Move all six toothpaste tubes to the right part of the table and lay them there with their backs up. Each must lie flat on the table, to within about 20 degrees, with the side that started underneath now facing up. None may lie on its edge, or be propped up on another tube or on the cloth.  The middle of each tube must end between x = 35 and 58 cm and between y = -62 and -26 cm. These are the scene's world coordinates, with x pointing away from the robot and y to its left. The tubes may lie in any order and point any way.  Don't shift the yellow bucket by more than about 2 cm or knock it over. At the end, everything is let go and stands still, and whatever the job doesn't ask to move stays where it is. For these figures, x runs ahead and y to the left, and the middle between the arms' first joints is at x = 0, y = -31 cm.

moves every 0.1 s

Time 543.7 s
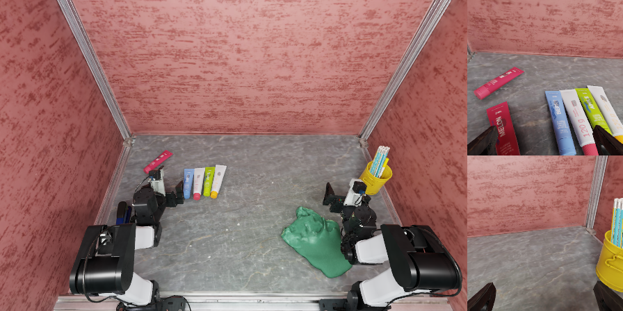C551 R599691370509508599599505490095 L441698378511529595599490491094

R488499500498498504480 L510500501495501501460
R476498500496495508480 L519500502490502503460
R464496501494493512489 L530500505485503504462
R459494502494493515500 L534498507484502505483
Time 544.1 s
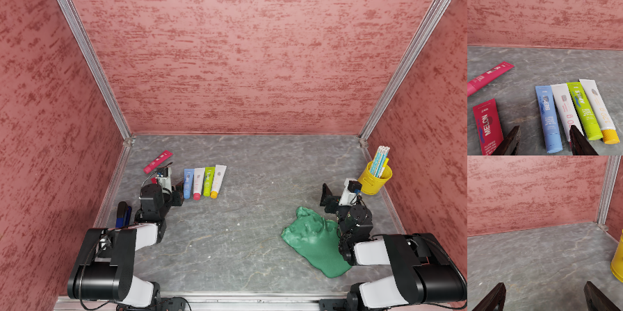C551 R591690370501512599599511497076 L449698379515538591599490488044

R465497503493495515500 L528504504483500505491
R465500503491495516500 L527514500479499506500
R464500502490495517500 L526517499478499507500
R465497502491495516500 L525514500480499506500
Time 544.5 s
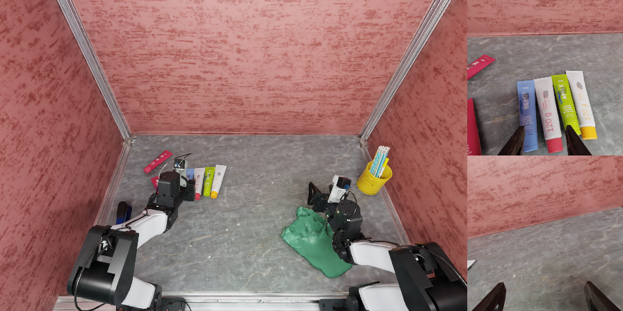C551 R578690370490519598597526505075 L461699381516553583599494485040

R464495502492495516500 L526518500478499506500
R463496502491495517500 L526522498476499507500
R465495502492496516500 L524520498478499506500
R465493503493496516500 L524519497479500506500
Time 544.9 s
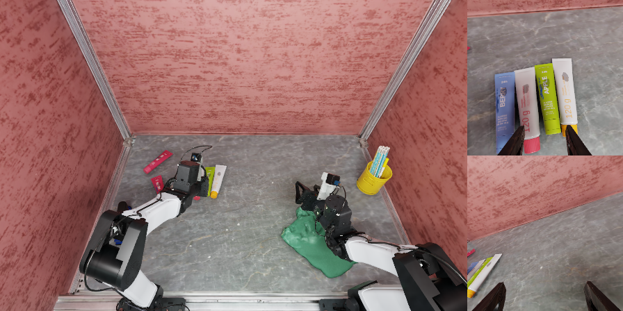C551 R565689370479525595591540510075 L471703383515568571599496483040

R467493503494496515500 L520519496480499506500
R470494503494496513500 L519517496482499506500
R474496503494497511500 L516514496484499506500
R478496503495497510500 L511513495487499505500
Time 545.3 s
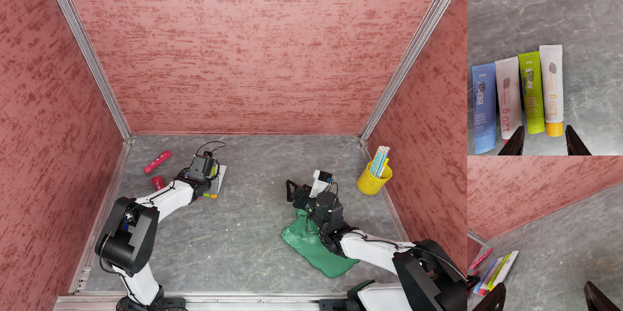C551 R557688370472527592586551511075 L478706383513578561598497482040

R480496503496497508500 L507512496489499504500
R483496503497498507500 L504511496491499504500
R484495502498498506500 L504509497492499503500
R485494502498497506500 L505507498493499503500
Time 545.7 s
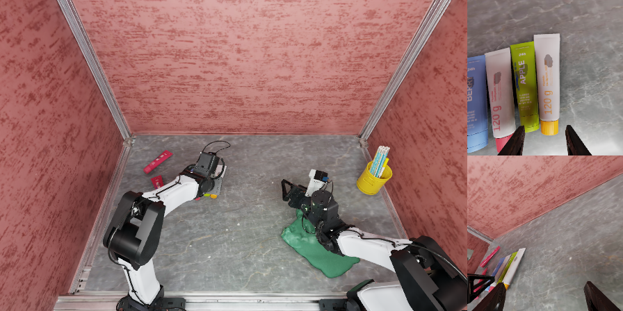C551 R552689370468529590582557511075 L480709382511584553598499482040

R486494503499497505500 L506506499494499503500
R486493503499497505500 L506506499494500503500
R485494503499497505500 L505506499495500502500
R488494502499498504500 L502504499496499502500
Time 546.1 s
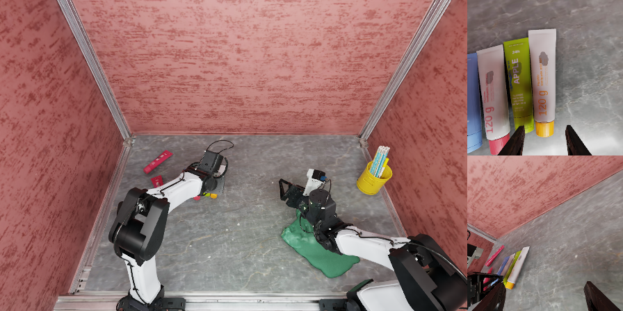C551 R550689371466529589579560511075 L482711382510586549598499482040

R491494502 L501503499497499501500
R494494502
R495494503
R495493503
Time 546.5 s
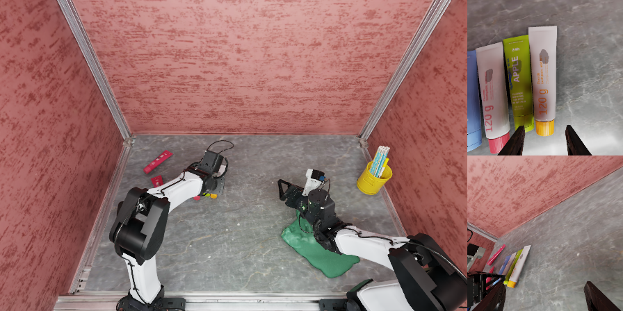C551 R549689371465530589579561511075 L482711382509587548598499482040

R495492503
R495494502
R497498501
R498500500
